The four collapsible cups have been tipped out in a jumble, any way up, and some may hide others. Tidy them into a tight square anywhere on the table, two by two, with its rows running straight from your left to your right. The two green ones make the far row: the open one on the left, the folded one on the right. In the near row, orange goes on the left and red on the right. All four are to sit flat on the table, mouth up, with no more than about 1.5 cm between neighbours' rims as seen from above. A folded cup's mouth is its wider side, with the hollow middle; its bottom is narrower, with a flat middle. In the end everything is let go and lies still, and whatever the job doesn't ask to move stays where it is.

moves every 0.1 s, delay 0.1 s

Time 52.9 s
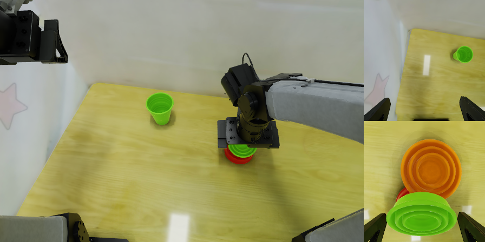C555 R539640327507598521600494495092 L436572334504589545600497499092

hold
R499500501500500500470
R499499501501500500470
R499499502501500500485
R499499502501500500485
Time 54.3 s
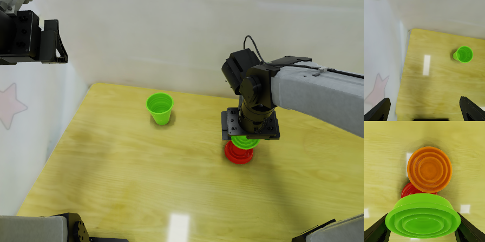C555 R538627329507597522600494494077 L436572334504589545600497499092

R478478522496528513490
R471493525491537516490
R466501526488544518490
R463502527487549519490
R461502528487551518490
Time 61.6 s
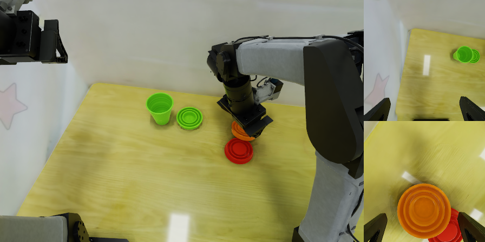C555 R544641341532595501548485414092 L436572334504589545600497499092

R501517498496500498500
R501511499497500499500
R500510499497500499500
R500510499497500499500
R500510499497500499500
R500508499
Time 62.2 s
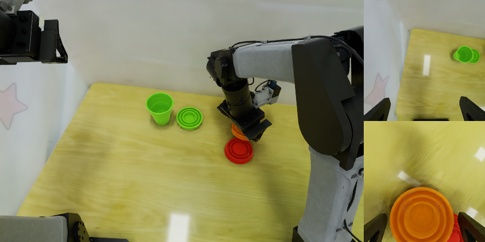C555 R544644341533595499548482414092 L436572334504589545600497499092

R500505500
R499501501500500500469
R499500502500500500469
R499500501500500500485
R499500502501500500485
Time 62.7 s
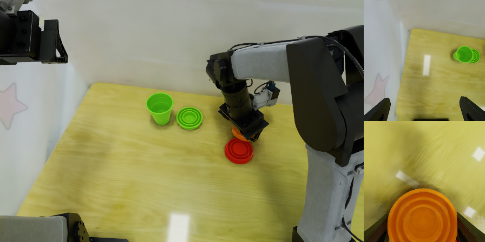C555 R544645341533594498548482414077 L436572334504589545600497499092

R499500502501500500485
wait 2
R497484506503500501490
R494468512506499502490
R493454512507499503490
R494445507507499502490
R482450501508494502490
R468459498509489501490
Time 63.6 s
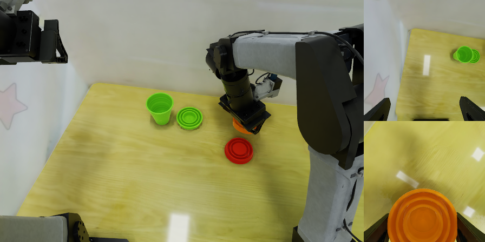C555 R543634343533595501549484414077 L436572334504589545600497499092

R446477491510481499490
R432490486510475498490
R426497483512473498490
R428503480511473498490
R431506479511473497490
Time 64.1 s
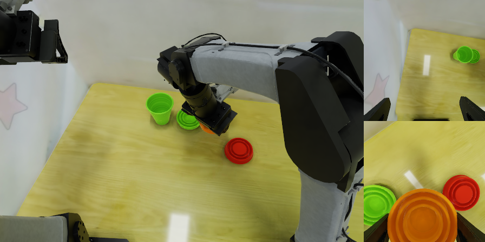C555 R514632338529593524576493435077 L436572334504589545600497499092

R432509480510473496490
R438512481509475496490
R442509485509476497490
R458506495508483499490
R471505502507488499490
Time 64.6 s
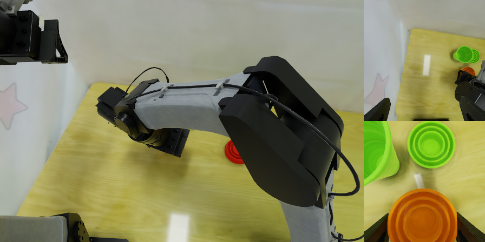C555 R487638331518588543593499464077 L436572334504589545600497499092

R486506506504494499490
R493506507503496499490
R494502505502497500490
R496499503
R498497502
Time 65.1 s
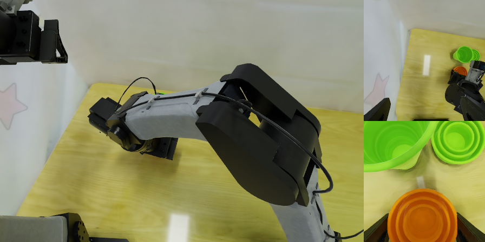C555 R484642333517587546595499468077 L436572334504589545600497499092

R498496502
R498496501
R498496501
R498496502
R498496502
R498496501
R498497501
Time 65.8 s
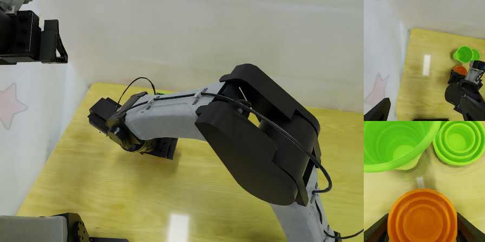C555 R484642333517587547595498469077 L436572334504589545600497499092

R498497501
R498497501
R498497501
R498497500
R499497500
R499498500
R499498500
R499498500
hold
R499504502
R499510505
R500513506
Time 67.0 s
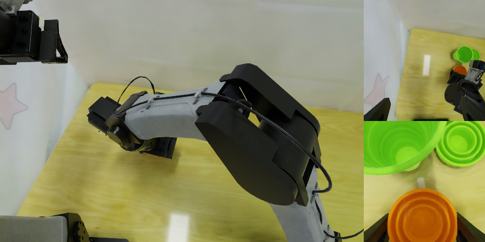C555 R482642334515586548595501469077 L436572334504589545600497499092

R502518505
R504518502498500497490
R505515501498501497490
R506510501498501497490
R505509501
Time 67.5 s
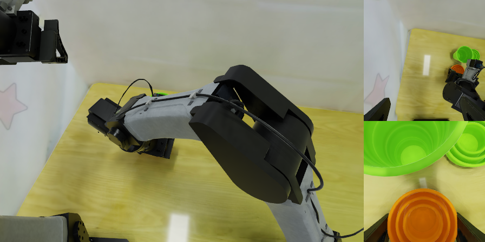C555 R481644335514586549595501470077 L436572334504589545600497499092

R505509501
R506510500498501498490
R506508500
R505505500
R503504499499500499516
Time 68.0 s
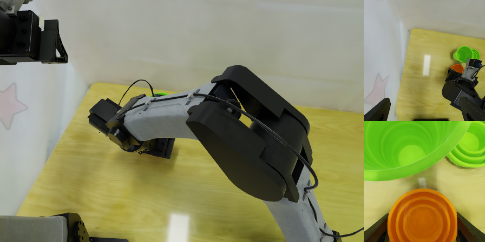C555 R482645335515586548595500469077 L436572334504589545600497499092

R502504498499500499516
R496483501501500502512
R491463505503500506500
R491447506504500507500
R494434505504499507500
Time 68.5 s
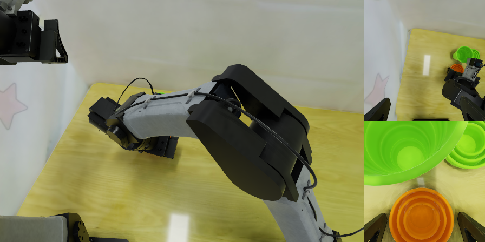C555 R482640335517586547595498469092 L436572334504589545600497499092

R515439500503497507500
R533451496502495507500
R562473487499492504500
R577491482498489502500
R584499477498485500500
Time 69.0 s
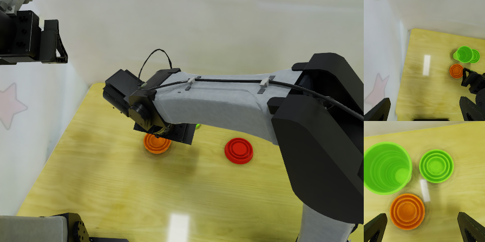C555 R500627334511586551596505472092 L436572334504589545600497499092

R584500475499483499500
R577508477501481499500
R571518480503480498500
R550529484501482497500
R530534486500483496500
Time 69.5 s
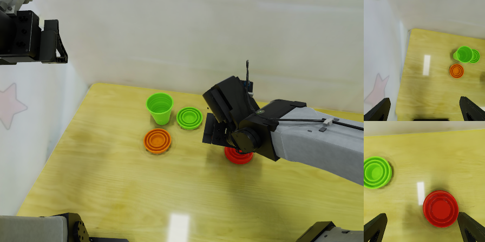C555 R535630329505582556598505483092 L436572334504589545600497499092

R509527490498486498500
R501518490497490499500
R496508494499493502500
R496506494499495502500
R497506493498496502500
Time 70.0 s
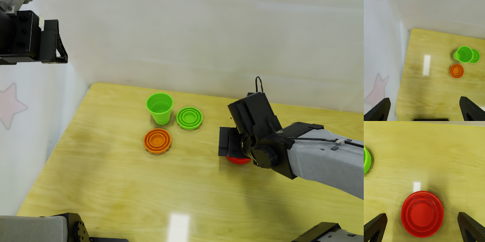C555 R538637328503582557600502493092 L436572334504589545600497499092

R497505494498497502500
R497504494498498502500
R497504494499498502500
R497504495499498502500
R497502497
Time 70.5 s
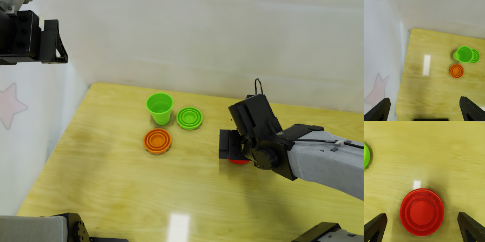C555 R538638326501584555600502495092 L436572334504589545600497499092

R497498500
R498497500
R499498500
hold
hold
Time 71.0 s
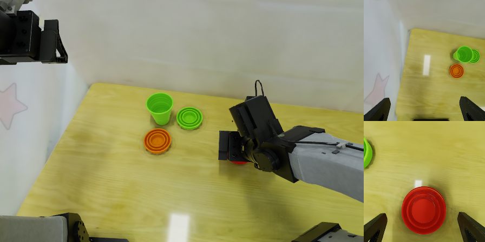C555 R538638326500583555600504495092 L436572334504589545600497499092

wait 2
R501510502503496498500 L508505503502503497500
R502519504506492497500 L516509506505506494500
R504527501504490494500 L536521514510514486500
R506531498501489492500 L552529519514521479500
R505522497499492493500 L568536513516528473500
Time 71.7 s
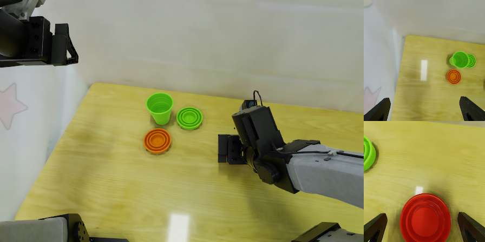C555 R537644329496577564600502505092 L445581342520580556598486486092

R504513496498495495500 L576540505517533470500
R502506498498498497500 L579539486517537469500
R502504499 L579536471517539469500
R502504499 L575533451517542469500
R502504499 L570531437516543470500
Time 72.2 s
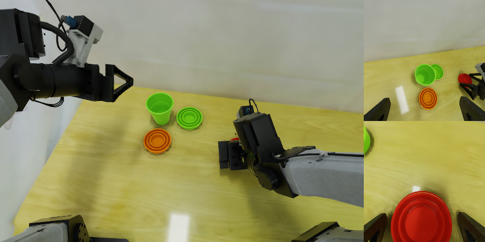C555 R538645328496577563600499508092 L470598341564552557576466445092

R502504499 L561529427515542473500
R501502500 L553526422513541476500
R501501500499500500467 L553519442508532483500
R500500501500500500467 L555513465504524490500
R500500501500500500484 L554507486496513494500
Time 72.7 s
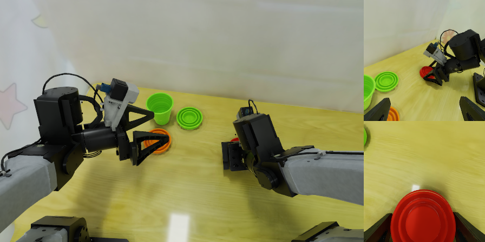C555 R538646328496578562600499508076 L494607319594520527531473409092

R500500501500500500484 L550508499490503496500
R496482508503500502484 L534507505490497497500
R493463515507500503490 L519507507490494499500
R493447515508500504490 L507505506493494500500
R492434516509500506490 L503503505496495500500
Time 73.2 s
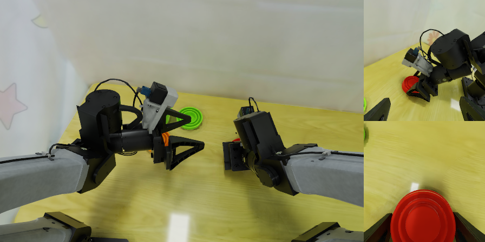C555 R538640328497579561600498508075 L509608318596517521526465410092

R493437512504502514490 L501502504498497500500
R493444509500503521490 L500502502
R489453507494504533490 L500502501
R484459505490504543490
R478460505488504550490
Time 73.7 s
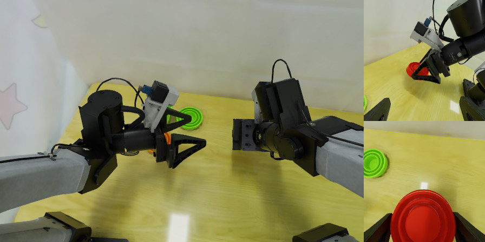C555 R541625329479582554596527496075 L509608319596518522527463411092

R473459503487503554490
R471457503486502556490
R471455502485501556490
R470450502487500556490
R470445501488499556490
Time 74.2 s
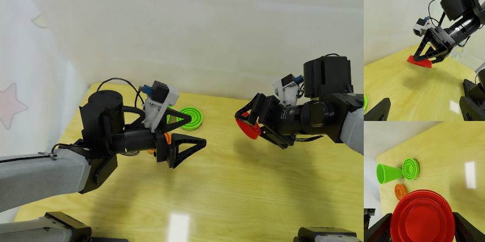C555 R536616330440567543565573477075 L509609319596518522528463411092

R456444496489498552490
R444445491489496547490
R436461477486494538490
R436478466480494531490
R455490472480497521490
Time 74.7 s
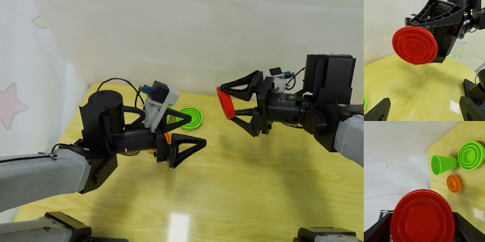C555 R515599329411526538519596478075 L509609319596518522528463411092

R473498481481500513490
R489500492487502506490
R495499496493502503490
R497497497497502502490
R497497497
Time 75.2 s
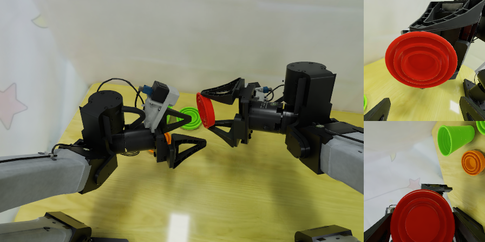C555 R511599326410525536511593465075 L509609319596518522528463411092

R497497496
R497497496
R498497497
R499499498
hold
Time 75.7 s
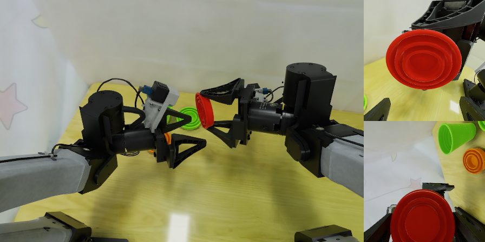C555 R510598326410524536510593465075 L509609319596518522528463411092

hold
hold
hold
L508493506501502499500
L517485512501503499500
L516471517501503498500
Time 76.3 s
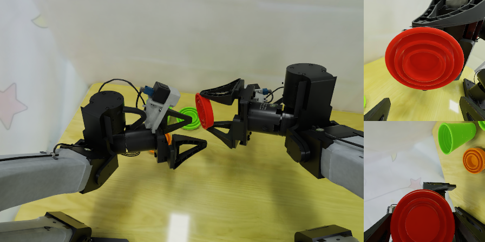C555 R510599325410524536510593465075 L511609320596519520526462411092

L512458520503502497500
L506466515503501497500
L503474508504501497500
L501482503503502498500
L501484502503502498500
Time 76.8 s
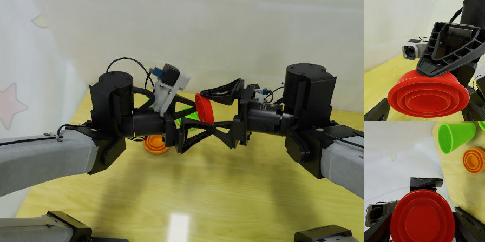C555 R510599325410524536510593465075 L513604323596519519525461411092

L501482503504501498500
L501482503504501498500
L500485502504501498500
L500491502
L499497501501500499469
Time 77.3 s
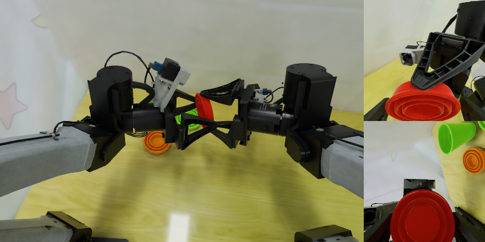C555 R510598325410524536510593465075 L514599324597517518523463410084

L499498502500500500469
L500499500500500500485
L501499499500501500486
L501499499500500500486
L501499499500500500486
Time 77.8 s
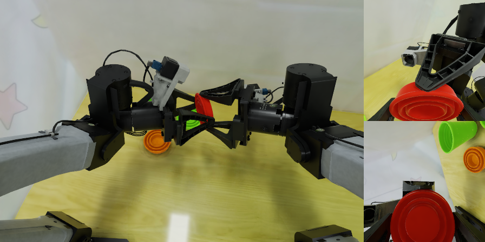C555 R510598325410523536510593465075 L514599324597517519524463410076

R500501501500500500518
R500501501500500500518
R507498507500499499513 L497500501501499500490
R513497512 L494501502502498501490
R527493516501499499500 L492506501504497506490
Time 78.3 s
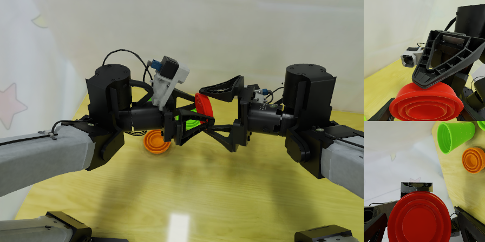C555 R513601327411527536512591461092 L513600324597518518524463410076

R538486517505498499500 L489510502507496510490
R542485511510499495500 L491512505512496516490
R539485506516500491500 L493514510516496520490
R535488501522501480500 L495515513520498524490
R534491499524502471500 L497516513521500527490
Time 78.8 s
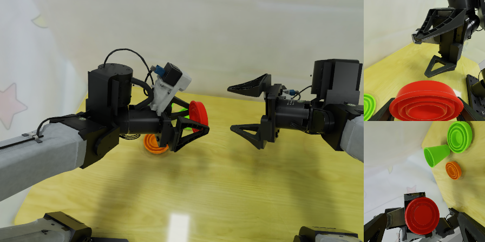C555 R528604328416536540518588456092 L510605323591536520531472409076

R535492500526501462500 L498517513522504529490
R539496503525501456500 L497519514522506531490
R543501504521499451500 L496524514521509534490
R546503504517498449500 L495527514520511535490
R548503504513495447500 L495527515520515536490
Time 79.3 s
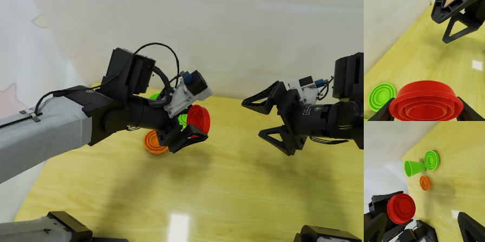C555 R542607323445568548566571475092 L510612324571567519523504403076

R548502503510493447500 L494527515519518537490
R547501502506489447500 L494527514518522538490
R547500501502488448500 L493527514517524538490
R543498502500488454500 L492527513515528539490
R538498503498489461500 L491527513514530539490
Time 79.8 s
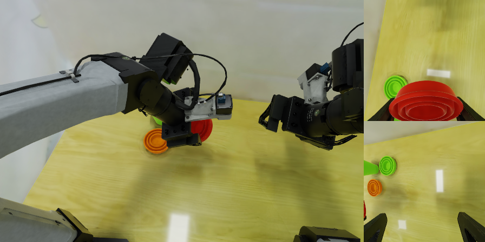C555 R555610321482588545596525489092 L509619325543589514490520403076

R528496503499493472500 L491528514512533539490
R519493504500496482500 L490529513510535539490
R512490504501498490500 L488538515508536537490
R507490505501500495500 L486545517506535536490
R504489505502500497500 L483548515504528529490
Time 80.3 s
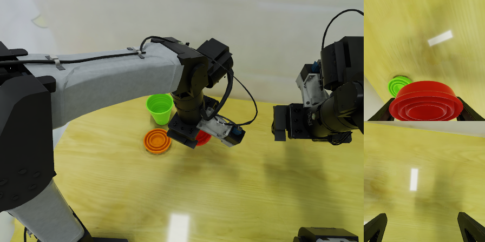C555 R561612320501591541600501496092 L508629329506599512442513420076

R502489505 L483546513502521523490
R501490505 L485533509502513515490
R500492505 L487525505501508510490
R500496502 L488517501500504508490
L488517498499502507490
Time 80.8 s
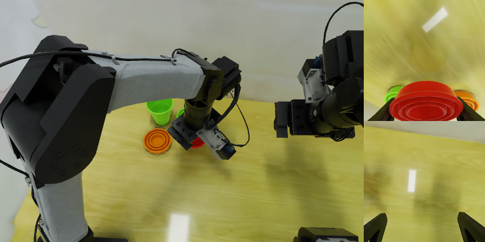C555 R562610322502590543600499496092 L506638333495599515427507432076

L488517496499501507490
L488517496498501507490
L488517495498500507490
L488517495498500507490
L490515496498500506490
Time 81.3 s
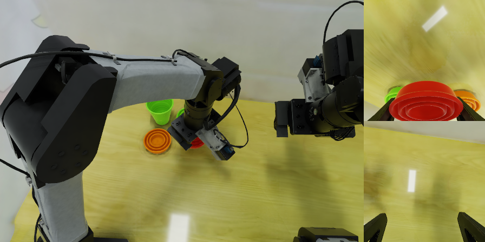C555 R562610322502590543600499496092 L504640332492599514426503432076

L493509498499500504490
L497504499
hold
hold
hold
